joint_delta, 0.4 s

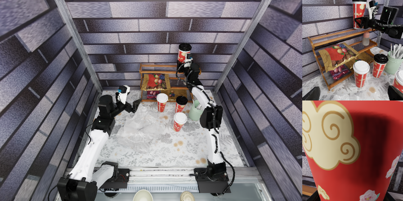R joints 11 139 136 11 -1 0, 696 -173 376, 97 19 13, 19 -98 -1, 69. L joints -8 61 58 -6 29 3, 340 168 371, 78 -61 -13, -62 -79 0, 94. Camera -125 69 899, 64 0 -77, 0 -100 0

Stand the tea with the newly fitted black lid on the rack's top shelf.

R500500496503499500498 L500500500500500500501
